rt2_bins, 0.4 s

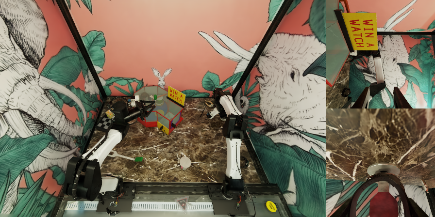R 512 -415 67, 9 -51 -85, 98 20 -1, 70. L 368 113 325, 55 -84 0, 0 0 100, 32. Camera -122 58 874, 65 0 -76, 1 -100 1

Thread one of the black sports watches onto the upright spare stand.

0 128 128 128 128 128 128 89 128 128 128 128 128 128 163
